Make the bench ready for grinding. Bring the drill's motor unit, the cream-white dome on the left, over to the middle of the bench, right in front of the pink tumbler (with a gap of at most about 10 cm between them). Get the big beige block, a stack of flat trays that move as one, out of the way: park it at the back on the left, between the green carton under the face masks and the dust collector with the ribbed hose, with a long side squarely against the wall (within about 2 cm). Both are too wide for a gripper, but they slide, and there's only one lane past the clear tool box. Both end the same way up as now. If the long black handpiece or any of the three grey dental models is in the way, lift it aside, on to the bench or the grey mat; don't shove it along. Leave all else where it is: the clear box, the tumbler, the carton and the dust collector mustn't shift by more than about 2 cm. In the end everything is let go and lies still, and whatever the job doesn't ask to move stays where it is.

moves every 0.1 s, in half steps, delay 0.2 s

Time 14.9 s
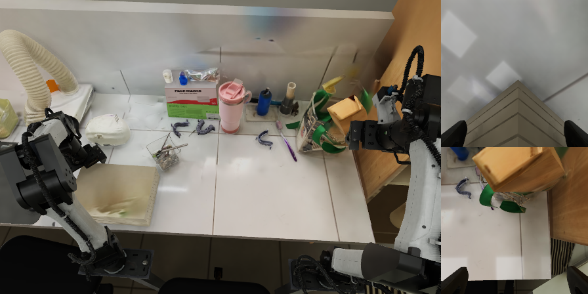C557 R595642346501589546600502493094 L393710358500600495574503567094

L570498469506482498500
L578496466506480496500
L582496464506478496500
L572498467506480496500
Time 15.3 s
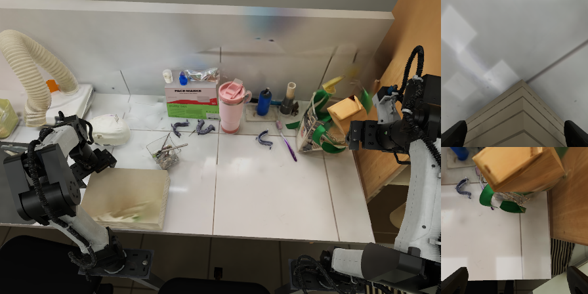C557 R595642346501589546600502493094 L402710354498600496569504572094

L574498469506482494500
L570500469504480494500
L549482481504486494500
L524464494504490494500
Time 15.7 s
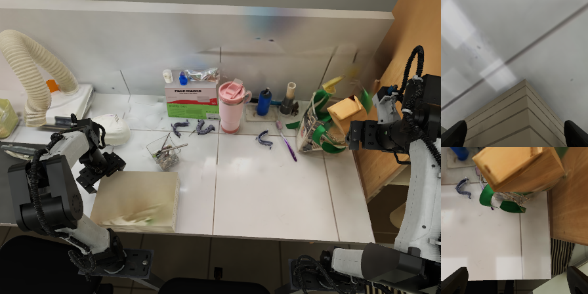C557 R595642346501589546600502493094 L412709350497600496563505577094

L501434492504496500500
L495406488504504506500
L486398475505508510500
L479404457503510514500
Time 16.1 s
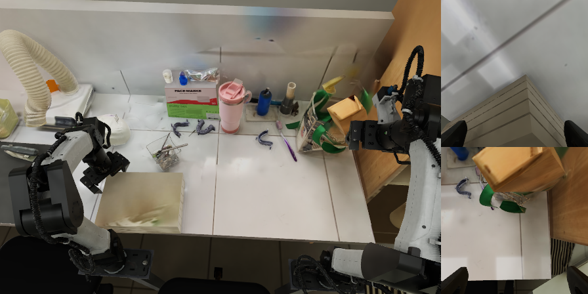C557 R595642346501589546600502493094 L414703350498600497562504579094

L483438457495556512500
L489466465491602509500
L497484480486640505500
L497488490488658503500
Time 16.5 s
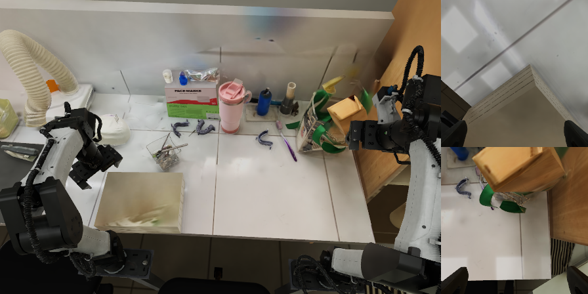C557 R595642346501589546600502493094 L412693347493600499570506572094

L498488494490666503500
L498488498490672503500
L498488498490674503500
L498488498490674501500
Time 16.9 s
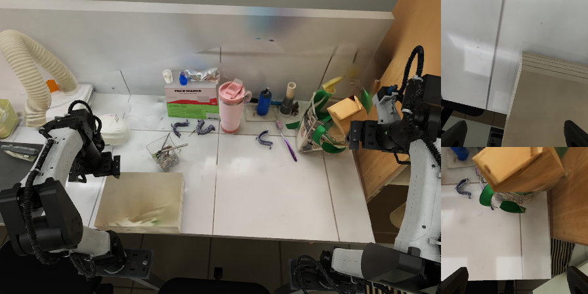C557 R595642346501589546600502493094 L412693343492600496599508509094

L498488498490676501500
L500488500490676501500
L500488500490676501500
L500488500490676499500
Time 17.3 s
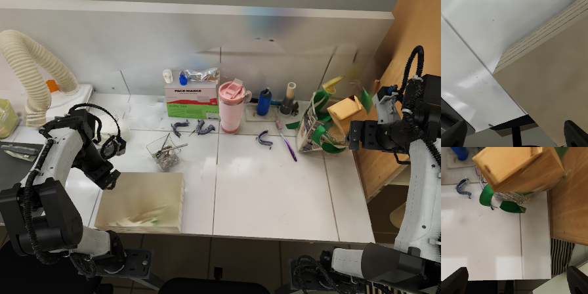C557 R595642346501589546600502493094 L410692342491600497575504434094

L486490479494632504500
L477490462498588506500
L470494450501550510500
L476500450501534510500
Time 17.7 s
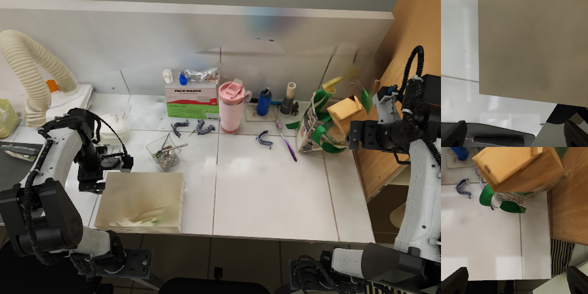C557 R595642346501589546600502493094 L407692341491600498512500401094

L483512459499524508500
L488520469498518506500
L490522477500514506500
L493520484504512506500
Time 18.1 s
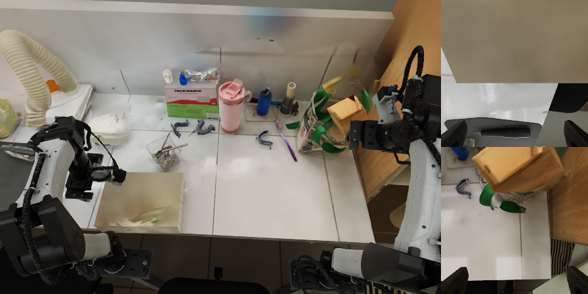C557 R595642346501589546600502493094 L403691334487599499498499400094

L491516489506512506500
L491514491508510505500
L491514493508510505500
L494514494506508506500
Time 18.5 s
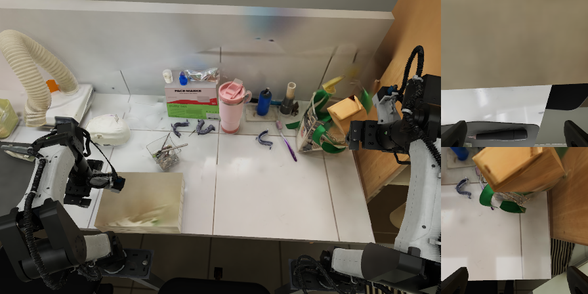C557 R595642346501589546600502493094 L401694331485599498495497400094

L496510498506508506500
L496508500506506506500
L498506500506506504500
L500506500506506504500
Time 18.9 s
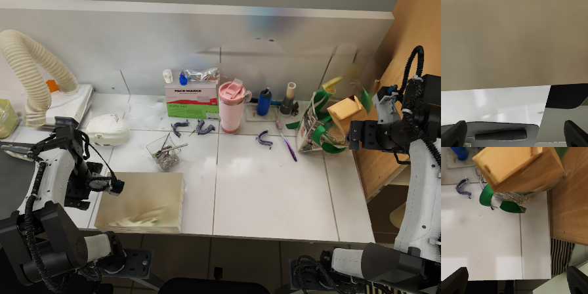C557 R595642346501589546600502493094 L401695330484599498494497400094

L500506500506506504500
L500506500506506502500
L500502500506506502500
hold
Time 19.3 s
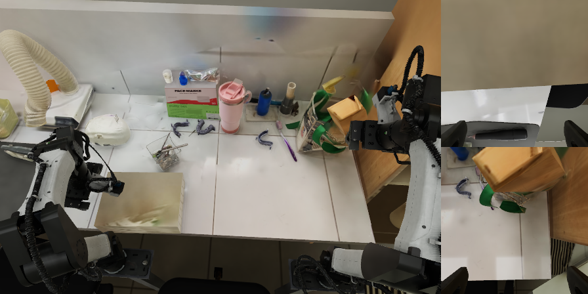C557 R595642346501589546600502493094 L401695330483599499493498400094

hold
hold
hold
hold
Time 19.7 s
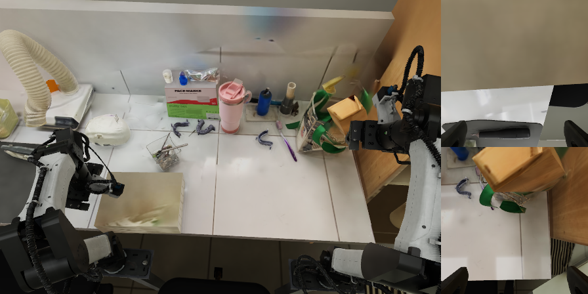C557 R595642346501589546600502493094 L400695330482598502491500400094

hold
L494530502499494492500
L486560505499488486500
L488560507499488486500
L505560514501492484500
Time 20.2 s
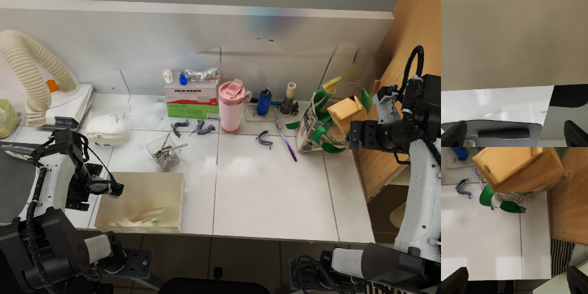C557 R595642346501589546600502493094 L399698329483599501494500400094

L519554519505492484500
L543544511503492480500
L563530506502490478500
L583516506504490468500
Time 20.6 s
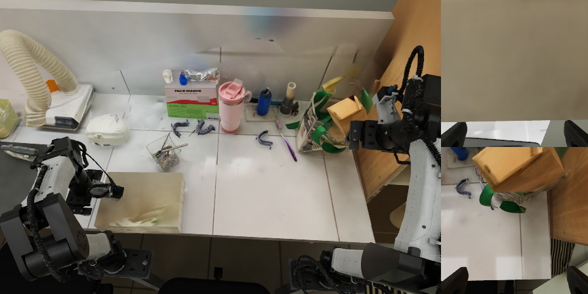C557 R595642346501589546600502493094 L399706329489599499498499400094

L599512505503490456500
L614512502502492444500
L628510499500492438500
L604506497496494448500
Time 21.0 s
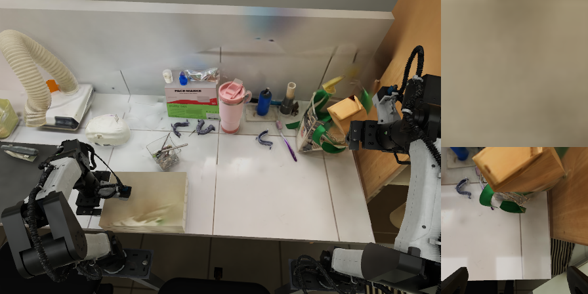C557 R595642346501589546600502493094 L407709330499600501499501400094

L606504497495494454500
L610504496493494458500
L596504495491494465500
L600502495492494470500
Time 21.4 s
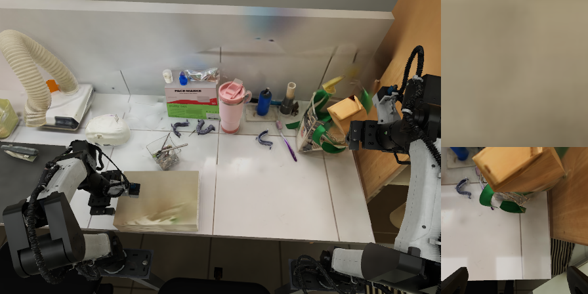C557 R595642346501589546600502493094 L421711331518598503499503400094

L600500499492494478500
L588500500495494482500
L590498498495494482500
L592496500495492486500
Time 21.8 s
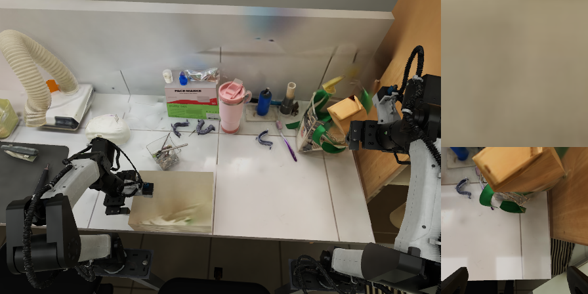C557 R595642346501589546600502493094 L433711331524597501495502400094

L582494502495494486500
L586494502495494488500
L590494504495492488500
L581496506497492488500
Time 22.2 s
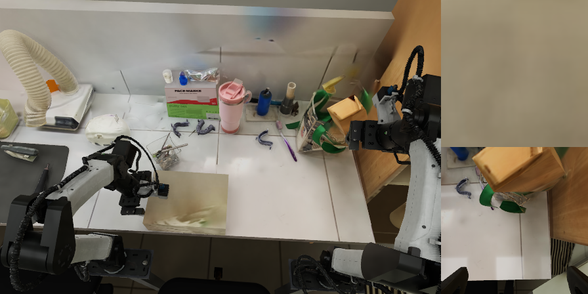C557 R595642346501589546600502493094 L442712331525597500493501400094

L587494508497492488500
L591492512497492490500
L583492512497494490500
L591488516499494490500
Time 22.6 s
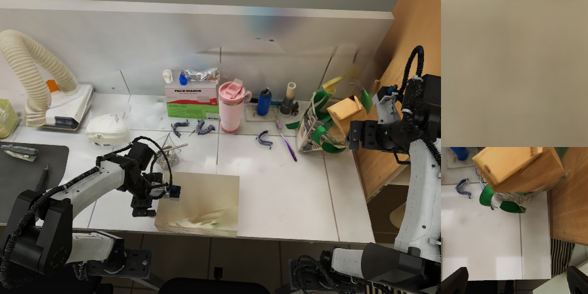C557 R595642346501589546600502493094 L452712329526597498492500400094

L597488517499492490500
L588486520501494490500
L596486519501494488500
L599486517501492490500
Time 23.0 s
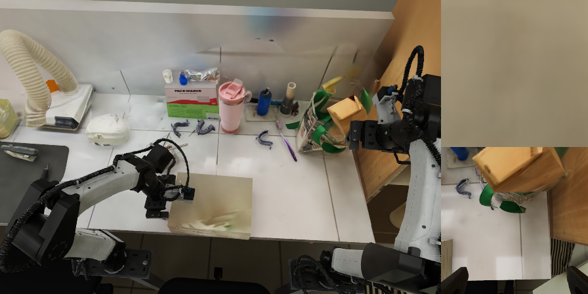C557 R595642346501589546600502493094 L462713328525597496490498400094

L591486518501492490500
L601486517503492488500
L603486515503492490500
L593488515503492490500
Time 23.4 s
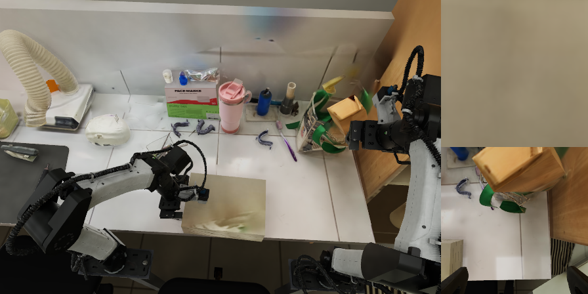C557 R595642346501589546600502493094 L472713328524597495490498401094

L603486517503492488500
L607486514503492488500
L597488513503492490500
L605488511503492488500
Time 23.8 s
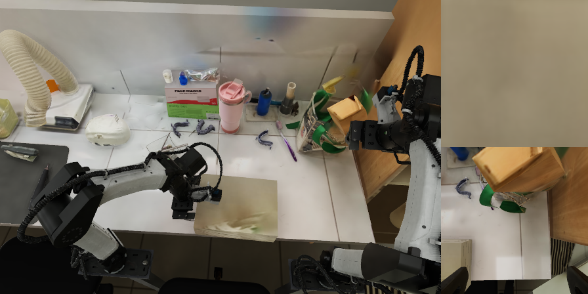C557 R595642346501589546600502493094 L482713327524597495490498401094

L607488508503492490500
L597490509501492490500
L597490507503492488500
L589490506501492490500
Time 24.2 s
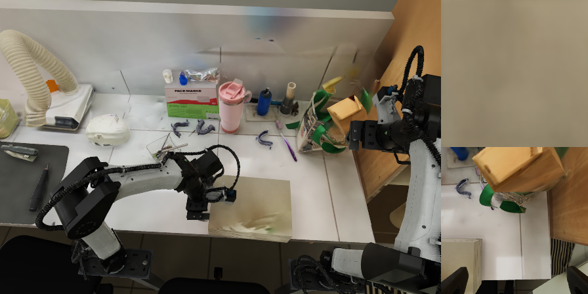C557 R595642346501589546600502493094 L492713327524597496490498400094

L589490506501492490500
L585490508501492490500
L575492505501494490500
L565494505501494490500
